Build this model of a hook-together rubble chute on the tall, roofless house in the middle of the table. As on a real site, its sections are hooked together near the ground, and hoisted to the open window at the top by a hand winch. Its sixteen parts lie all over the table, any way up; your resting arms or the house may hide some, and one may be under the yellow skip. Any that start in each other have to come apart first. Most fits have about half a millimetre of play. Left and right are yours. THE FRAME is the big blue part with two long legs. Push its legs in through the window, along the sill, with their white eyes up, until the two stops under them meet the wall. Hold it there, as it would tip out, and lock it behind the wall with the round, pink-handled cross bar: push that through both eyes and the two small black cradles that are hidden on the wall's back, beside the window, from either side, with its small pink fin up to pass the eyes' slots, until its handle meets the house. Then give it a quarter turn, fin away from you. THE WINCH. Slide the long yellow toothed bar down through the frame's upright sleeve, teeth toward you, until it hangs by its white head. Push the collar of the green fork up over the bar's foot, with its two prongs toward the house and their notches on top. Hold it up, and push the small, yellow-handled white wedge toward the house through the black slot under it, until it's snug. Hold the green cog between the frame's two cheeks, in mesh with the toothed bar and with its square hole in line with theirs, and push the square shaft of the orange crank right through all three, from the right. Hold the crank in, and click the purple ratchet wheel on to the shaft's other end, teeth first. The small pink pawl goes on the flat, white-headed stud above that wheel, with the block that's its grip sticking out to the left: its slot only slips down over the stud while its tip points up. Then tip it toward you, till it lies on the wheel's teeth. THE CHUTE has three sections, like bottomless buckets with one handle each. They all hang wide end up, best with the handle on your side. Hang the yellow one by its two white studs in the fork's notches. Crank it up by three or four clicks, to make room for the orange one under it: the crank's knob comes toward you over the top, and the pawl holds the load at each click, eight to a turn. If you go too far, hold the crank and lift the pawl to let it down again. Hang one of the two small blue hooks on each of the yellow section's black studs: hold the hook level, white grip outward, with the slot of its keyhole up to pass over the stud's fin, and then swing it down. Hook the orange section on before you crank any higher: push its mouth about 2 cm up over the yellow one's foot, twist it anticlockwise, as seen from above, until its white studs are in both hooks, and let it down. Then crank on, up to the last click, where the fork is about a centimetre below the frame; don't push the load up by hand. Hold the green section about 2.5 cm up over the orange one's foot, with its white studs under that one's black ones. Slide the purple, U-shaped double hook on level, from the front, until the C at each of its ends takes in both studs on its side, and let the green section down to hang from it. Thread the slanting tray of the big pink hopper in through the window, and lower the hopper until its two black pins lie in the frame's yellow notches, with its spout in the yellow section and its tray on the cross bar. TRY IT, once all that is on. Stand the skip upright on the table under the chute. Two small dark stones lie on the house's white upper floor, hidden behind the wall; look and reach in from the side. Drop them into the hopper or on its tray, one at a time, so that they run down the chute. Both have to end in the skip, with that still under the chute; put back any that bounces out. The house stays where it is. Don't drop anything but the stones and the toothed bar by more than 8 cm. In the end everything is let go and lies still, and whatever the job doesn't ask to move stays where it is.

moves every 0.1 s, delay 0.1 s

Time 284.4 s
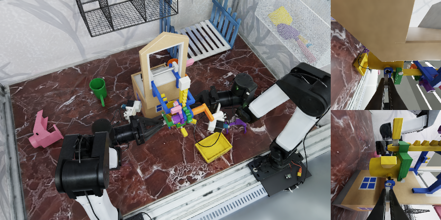C559 R514678357402500481501400497009 L493678341596498529499400496008

L498510501528503514492
L498511500529502515492
L498510500531502515492
L497510499531501515492
L497509500532501515492
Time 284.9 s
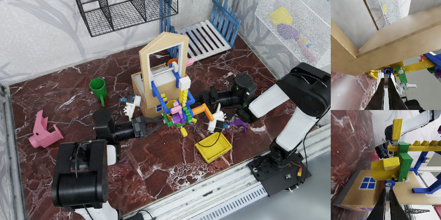C559 R514678357402500481501400497009 L493679342596504528516410460008

L498508500533500515492
L499507500533500515492
L498506501534500515492
L498505502534500516492
L499503502530500514492
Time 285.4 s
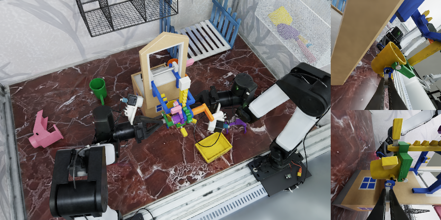C559 R514678357402500481501400497009 L493680343595510531530438427008

L499501501527500512492
L500501500518501508492
L500500499511501505492
L501500498505501503492
L501500497
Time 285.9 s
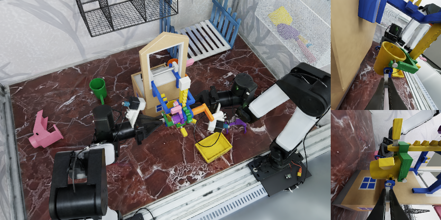C559 R514678357402500481501400497009 L492681344593512534536463414008

L501500497
L501500497
L501500498
hold
hold
